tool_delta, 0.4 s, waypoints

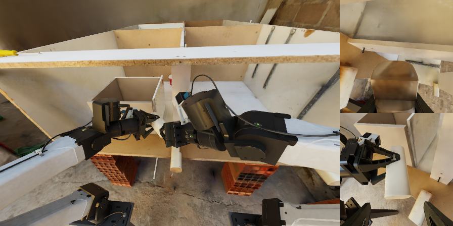R -6 299 279, -57 53 63, 82 30 49, 75. L -72 333 358, 78 33 54, 28 -94 19, 44. Camera 565, -3 63 78, 100 4 0

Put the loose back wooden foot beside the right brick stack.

R494496564501500500499 L500502500500500500456
